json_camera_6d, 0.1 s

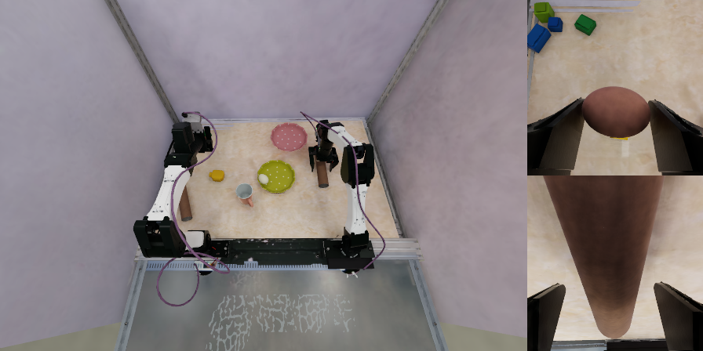R 298 -37 1082, 3 53 85, 100 0 -4, 86. L -256 -148 891, 3 -56 83, 100 0 -4, 58. Camera 965, -3 -49 -87
{"right": {"position": [0.298, -0.037, 1.082], "rotation": [0.019, -0.848, 0.529, 0.999, -0.001, -0.038], "gripper": 0.086}, "left": {"position": [-0.256, -0.148, 0.891], "rotation": [-0.023, -0.830, -0.557, 0.999, -0.003, -0.037], "gripper": 0.058}}

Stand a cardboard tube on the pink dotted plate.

{"right": {"position": [0.299, -0.034, 1.089], "rotation": [0.020, -0.859, 0.512, 0.999, -0.001, -0.040], "gripper": 0.086}, "left": {"position": [-0.256, -0.148, 0.891], "rotation": [-0.024, -0.831, -0.555, 0.999, -0.005, -0.036], "gripper": 0.051}}
